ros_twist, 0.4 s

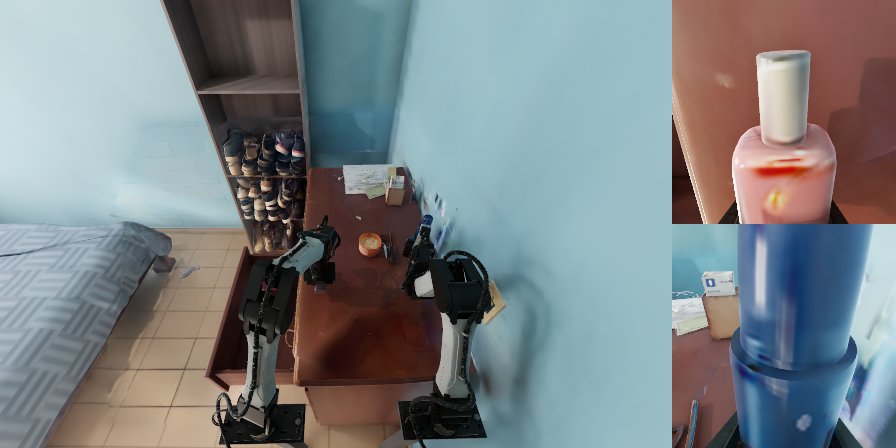R 536 -287 111, 94 -35 -7, -35 -94 1, 46. L 385 90 47, 8 1 -100, 0 -100 -1, 39. Camera -96 43 839, 70 -1 -72, -2 -100 0

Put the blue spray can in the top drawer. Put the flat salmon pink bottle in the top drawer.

right_twist: {linear: {x: -0.001, y: 0.000, z: 0.000}, angular: {x: 0.00, y: 0.00, z: 0.00}}
right_gripper: {position: 0.035}
left_twist: {linear: {x: -0.008, y: 0.012, z: 0.014}, angular: {x: 0.03, y: 0.03, z: -0.04}}
left_gripper: {position: 0.028}
